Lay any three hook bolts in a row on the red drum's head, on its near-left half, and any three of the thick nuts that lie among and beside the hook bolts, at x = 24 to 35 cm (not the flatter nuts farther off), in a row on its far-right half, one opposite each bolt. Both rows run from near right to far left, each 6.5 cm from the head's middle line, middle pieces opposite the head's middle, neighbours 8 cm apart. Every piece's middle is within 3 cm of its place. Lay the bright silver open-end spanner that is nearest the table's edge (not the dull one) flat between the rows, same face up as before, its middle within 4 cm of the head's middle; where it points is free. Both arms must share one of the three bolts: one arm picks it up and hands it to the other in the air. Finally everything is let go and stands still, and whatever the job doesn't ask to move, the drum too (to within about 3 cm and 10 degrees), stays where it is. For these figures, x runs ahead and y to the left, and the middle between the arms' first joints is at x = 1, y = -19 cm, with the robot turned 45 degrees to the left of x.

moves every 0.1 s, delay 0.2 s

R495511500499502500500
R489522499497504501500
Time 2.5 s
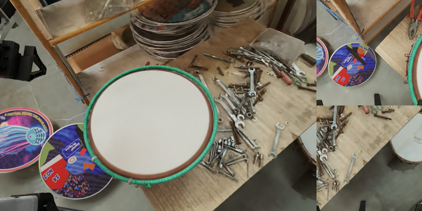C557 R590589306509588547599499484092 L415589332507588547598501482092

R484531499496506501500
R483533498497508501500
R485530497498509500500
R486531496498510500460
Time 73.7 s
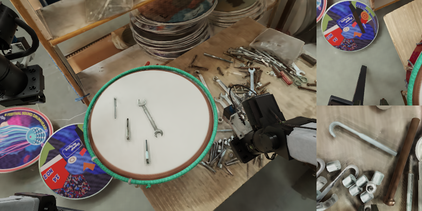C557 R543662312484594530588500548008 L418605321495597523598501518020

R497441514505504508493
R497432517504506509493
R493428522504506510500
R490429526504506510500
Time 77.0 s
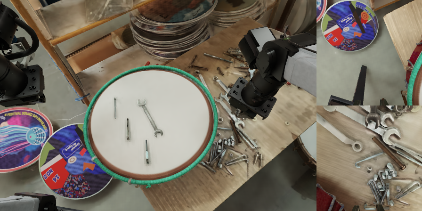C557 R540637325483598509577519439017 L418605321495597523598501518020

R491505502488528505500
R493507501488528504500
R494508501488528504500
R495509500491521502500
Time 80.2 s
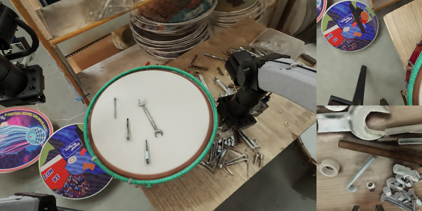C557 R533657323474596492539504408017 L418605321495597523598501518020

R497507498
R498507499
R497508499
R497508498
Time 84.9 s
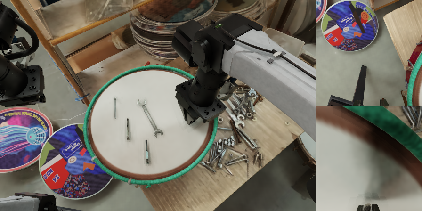C557 R506625314476597492556507417010 L418605321495597523598501518020

R502503501
R502500501
R501498501
R501497502
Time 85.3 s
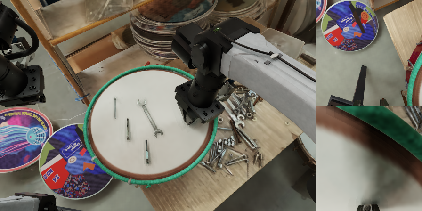C557 R506627314476597493556507417010 L418605321495597523598501518020

R501497502
R501497502
R501497502
R501497502
R501497502
R501497502
R501497502
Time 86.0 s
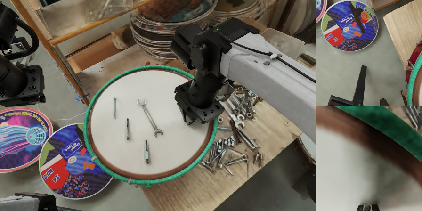C557 R506627314477597493556507417010 L418605321495597523598501518020

R501497502
R501497502
R501497502
R501497501
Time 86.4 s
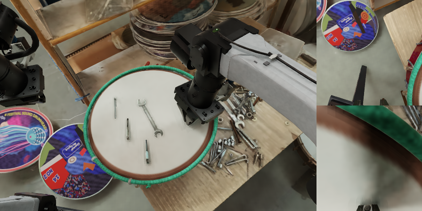C557 R506627314478597494556507418010 L418605321495597523598501518020

R500498500
R499498500
R499498500
R499498500500500501520
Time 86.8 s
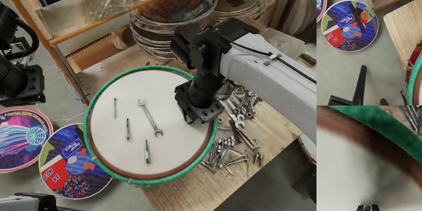C557 R506627314478597494556508418010 L418605321495597523598501518020

R499498500500500501520
R499498500500500501515
hold
hold
hold
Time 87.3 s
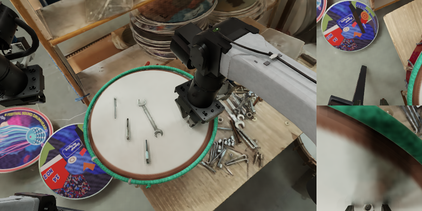C557 R506627315478597495556508418028 L418605321495597523598501518020

R499478500506500505500
R499458500511500509500
R501454501512495508500
R503460503511491505500
R516481502506483498500
R529497501502479493500
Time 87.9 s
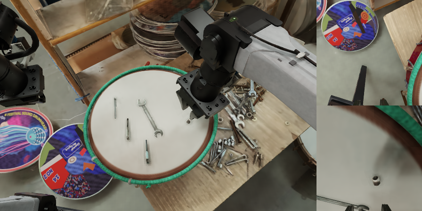C557 R506616315472596504557520420028 L418605321495597523598501518020

R540504505502477492500
R544508508502476492500
R535509506502479493500
R536513503501478493488
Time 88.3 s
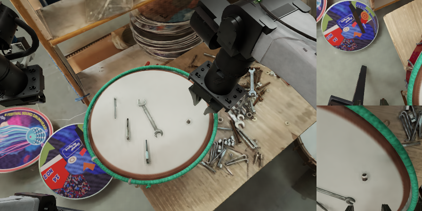C557 R515612315476597502570519431028 L418605321495597523598501518020

R538518501500477492488
R536519499499480492494
R536522499500478492500
R536524500501476492500
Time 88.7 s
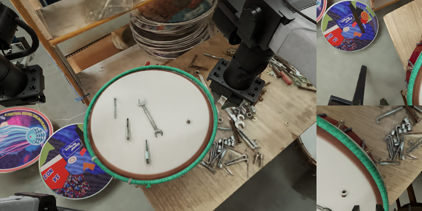C557 R526614318481598500583516446017 L418605321495597523598501518020

R534532501502474492500
R530539504503472492500
R522545501502472491500
R517547499502473491500
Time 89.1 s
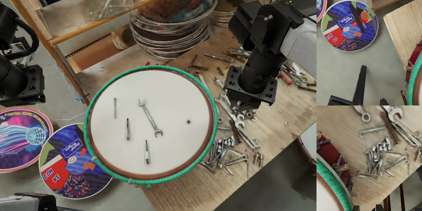C557 R535622319488599500593511465017 L418605321495597523598501518020

R513536496501479493500
R510532494500482493500
R507529496500484494500
R506530495500486495500
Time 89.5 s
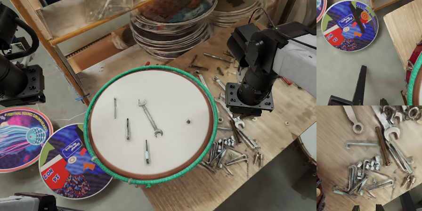C557 R539634321494600501599506488017 L418605321495597523598501518020

R506528494499488495500
R505524492498490496500
R504521492498493496500
R502520492497495497500
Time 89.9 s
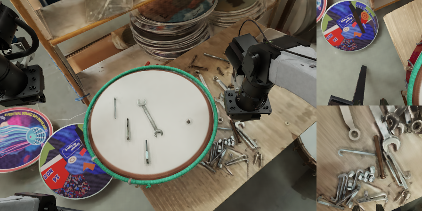C557 R541641322497600504600503500017 L418605321495597523598501518020

R502520492497497498500
R501520492497498498500
R501521491496498498500
R501521491496498498500
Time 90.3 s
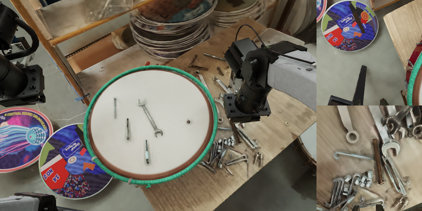C557 R541644322498600505600502503017 L418605321495597523598501518020

R501520491496498498500
R501519490495498498500
R501517491495498498500
R501516491495498498500
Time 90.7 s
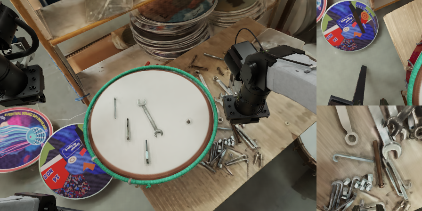C557 R541645322498600506600502503017 L418605321495597523598501518020

R501516491495498498500
R501516491495498498500
R501515492496498498500
R500510495497499499500
R500504498
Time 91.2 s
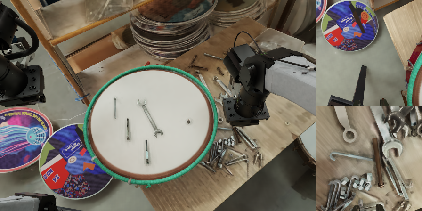C557 R541648321499600503600501504017 L418605321495597523598501518020

hold
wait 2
R500509501
R499518501500499500500
R500525499
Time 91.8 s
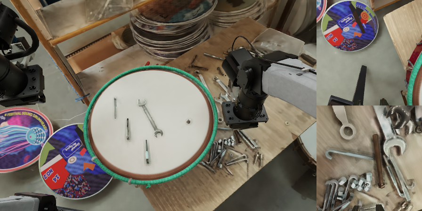C557 R541649320499600502600500505017 L418605321495597523598501518020

R501525497
R501520498
R500516499
R500513499
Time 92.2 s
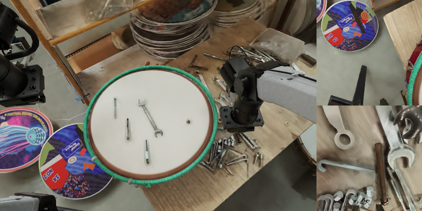C557 R541657321499600502600500505017 L418605321495597523598501518020

R500510499
R500508499
R500508499
R500509498
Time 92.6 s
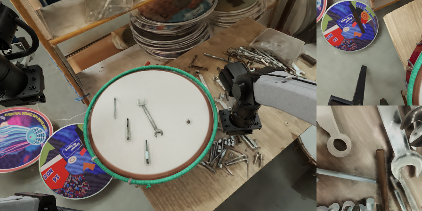C557 R541661321500600502600500505017 L418605321495597523598501518020

R501510498
R500507498
R500504499
hold
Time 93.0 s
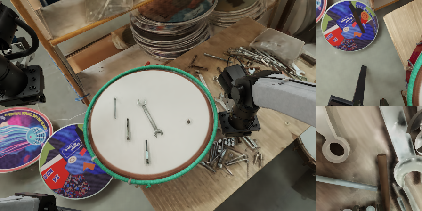C557 R541664321499600502600500506017 L418605321495597523598501518020

hold
hold
R500501500500500500483
R500501500500499500483
R500500499500499500494
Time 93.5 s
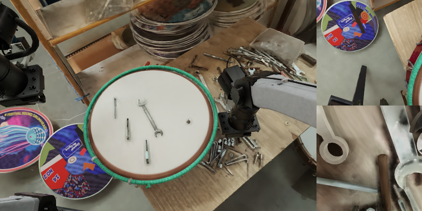C557 R541664321500600501600500506007 L418605321495597523598501518020

R500500499500500500494
R500500499500500500494
hold
hold
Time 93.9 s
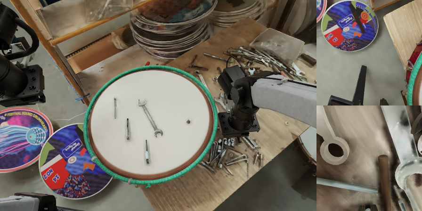C557 R541664321500600501600500506007 L418605321495597523598501518020

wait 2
R499479504506500502494
R497459509511500504494
R496447513512500506494
R496442516511500508494
R498439515507500510494
R500434514505500512494
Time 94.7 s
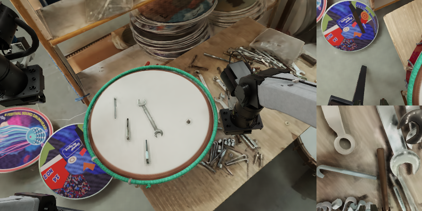C557 R541657321498600507600502506007 L418605321495597523598501518020

R499430516505500513494
R496428518506499513494
R485431520506498511494
R478434520506498510494
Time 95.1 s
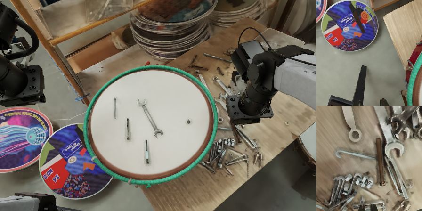C557 R541642322491599505599508506007 L418605321495597523598501518020

R464443522507499508494
R453455520506499506494
R447470514505500504494
R451479510504502503494
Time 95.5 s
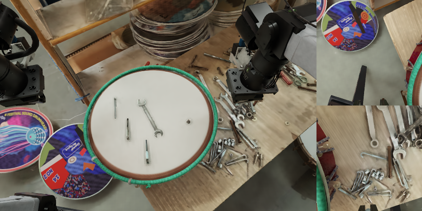C557 R535623328485598510598514510007 L418605321495597523598501518020

R458484508504503502494
R460490507504504501494
R461494507505504500494
R462496507505504499494
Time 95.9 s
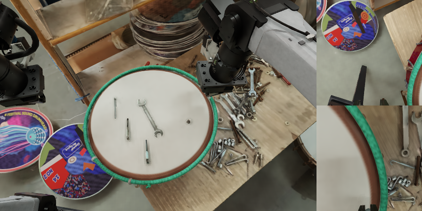C557 R518619330482598512598516514007 L418605321495597523598501518020

R465499507506504499494
R470499508506504499494
R475499508506505500494
R479497510506504500494
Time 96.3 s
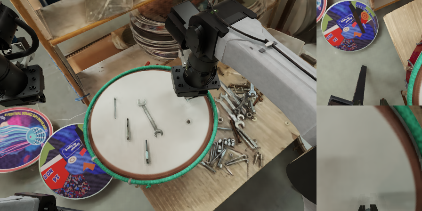C557 R505622330485598514598513515007 L418605321495597523598501518020

R483495509506504500494
R487493509506504501494
R490493508505503501494
R491494509505503501494
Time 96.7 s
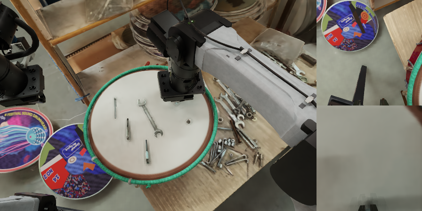C557 R499625330487598516598511514007 L418605321495597523598501518020

R492496509505503501494
R491497508505502501494
R492498506505502501494
R494499505504502500494
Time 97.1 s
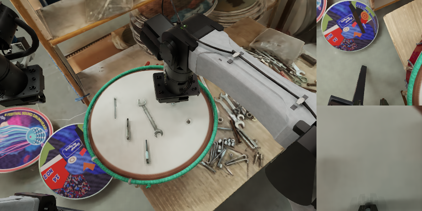C557 R496626331488597519599510514007 L418605321495597523598501518020

R498500503
R501500502
R501500503
R501499503
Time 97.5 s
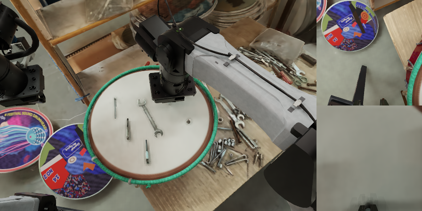C557 R494626332487597522598510514007 L418605321495597523598501518020

R501499503
R501499502
R501499502
R500499502
hold
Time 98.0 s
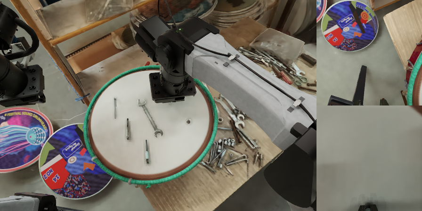C557 R494626332488597523599509513007 L418605321495597523598501518020

hold
hold
hold
hold
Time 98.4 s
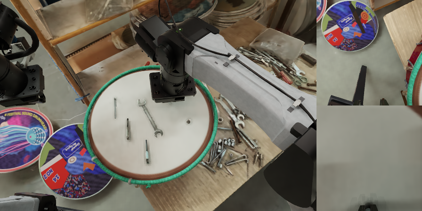C557 R494626332488597523599509512007 L418605321495597523598501518020

hold
hold
hold
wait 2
R500499500500500501520
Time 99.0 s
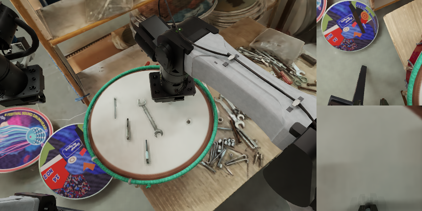C557 R494626332488597523599509513007 L418605321495597523598501518020

R500499500500500501520
R500499500500500501514
hold
hold
hold
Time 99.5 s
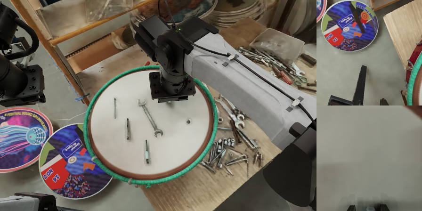C557 R494626333488597523599509513025 L418605321495597523598501518020

R502478498504500504500
R503458496508500507500
R514452490507498508500
R524449485507496509500
R533463479504495507500
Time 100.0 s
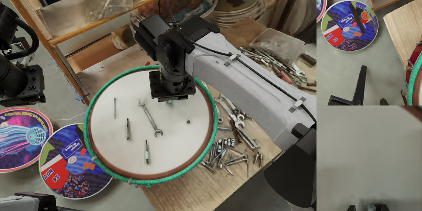C557 R494622332485595526598511513025 L418605321495597523598501518020

R541479478501495504500
R543492476499495501500
R528495482499495501500
R526497482500495501492
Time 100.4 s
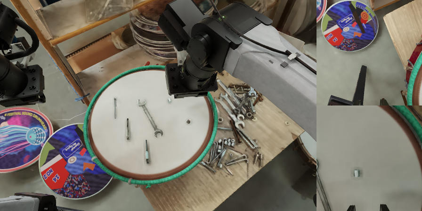C557 R504613327480594529597516516025 L418605321495597523598501518020

R530500479500495501492
R539502474499495500495
R529497481501496501500
R527499481501495501500
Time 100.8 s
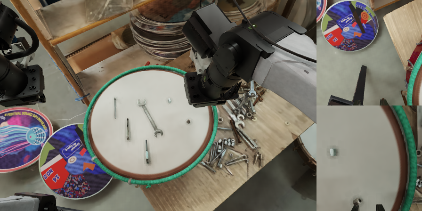C557 R513615321480594526597516518018 L418605321495597523598501518020

R528506478500495501500
R535512473499495500500
R526506480500496500500
R524508480501495500500
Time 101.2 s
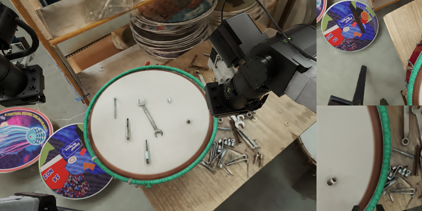C557 R523617315480595525597516520018 L418605321495597523598501518020

R525514478501495500500
R531521473500496499500
R522513480501496499500
R517518482501496499500
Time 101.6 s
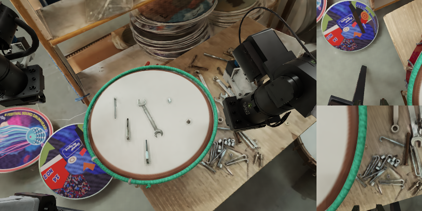C557 R532621309480595524596515522018 L418605321495597523598501518020

R516527484501495498500
R520536479500496496500
R515525484500496497500
R510525490500497497500
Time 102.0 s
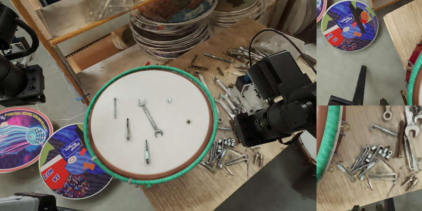C557 R537629304481595525596513525018 L418605321495597523598501518020

R506526496502497497500
R507530494500498496500
R507527493499498495500
R506523495499498496500
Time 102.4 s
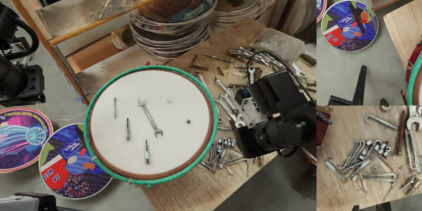C557 R539639302482595525595511528018 L418605321495597523598501518020

R506518495499498496500
R505517495499499497500
R503515497
R503515497498499497500
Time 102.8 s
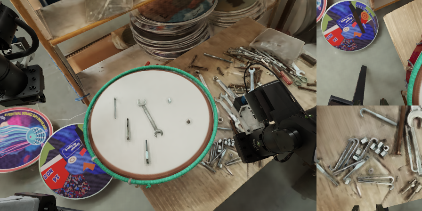C557 R540643302484595526595509528018 L418605321495597523598501518020

R503515496498499497500
R502515496
R502514495
R502513494
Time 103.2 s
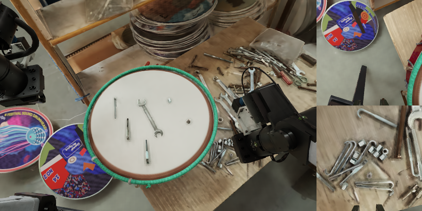C557 R540646303484595526596508528018 L418605321495597523598501518020

R502510494
R502507494
R502506494
R502506494
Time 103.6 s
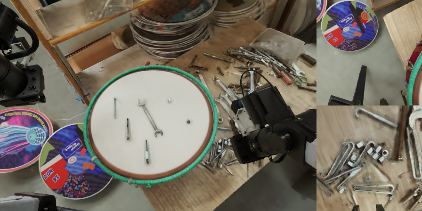C557 R540648303485595526596508528018 L418605321495597523598501518020

R502506494
R501504495
R500502497
hold
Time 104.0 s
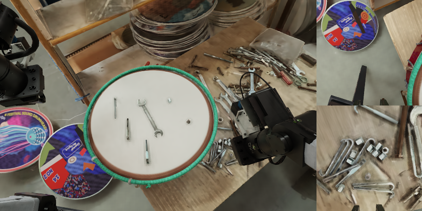C557 R540649302485596525596507528018 L418605321495597523598501518020

hold
hold
hold
R498508503
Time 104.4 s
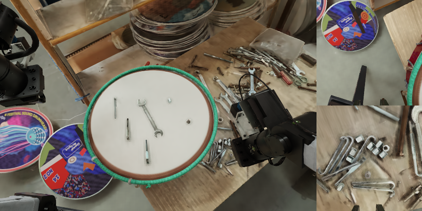C557 R540650302486596524595507529018 L418605321495597523598501518020

R496516506
R496523505
R498525502
R498521502
R499517502498502500500
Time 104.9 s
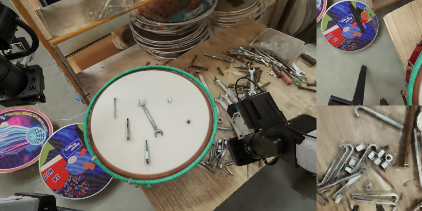C557 R539655304485595526595507530018 L418605321495597523598501518020

R499514502
R499511501
R499510500
R499510500
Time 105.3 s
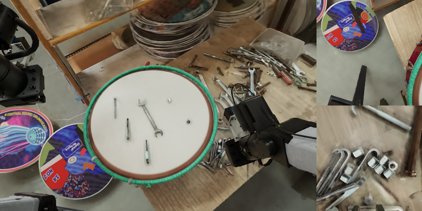C557 R538659305485596526595507530018 L418605321495597523598501518020

R500511500
R500512500
R500509499
R500506499
